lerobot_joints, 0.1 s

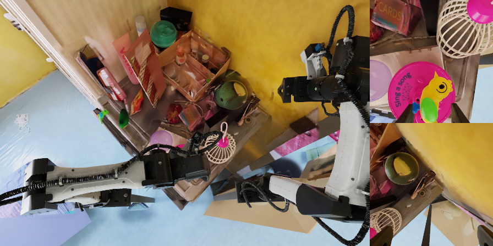R joints -12 76 98 -84 -7 -12, 272 -346 314, 49 3 -87, 4 -100 -1, 94. L joints -82 87 70 -52 -20 -42, 107 -17 154, 39 -28 -88, -58 -81 0, 40. Camera -35 -1 849, 36 -1 -93, -3 -100 0
{"right_j1.pos": -11.9, "right_j2.pos": 75.6, "right_j3.pos": 97.9, "right_j4.pos": -83.8, "right_j5.pos": -7.2, "right_j6.pos": -12.1, "right_grip.pos": 100, "left_j1.pos": -81.6, "left_j2.pos": 86.6, "left_j3.pos": 69.6, "left_j4.pos": -52.1, "left_j5.pos": -20.3, "left_j6.pos": -42.2, "left_grip.pos": 42}

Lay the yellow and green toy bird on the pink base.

{"right_j1.pos": -11.9, "right_j2.pos": 75.6, "right_j3.pos": 97.9, "right_j4.pos": -83.8, "right_j5.pos": -7.2, "right_j6.pos": -12.1, "right_grip.pos": 100, "left_j1.pos": -81.5, "left_j2.pos": 86.9, "left_j3.pos": 67.8, "left_j4.pos": -50.7, "left_j5.pos": -20.2, "left_j6.pos": -42.1, "left_grip.pos": 0}
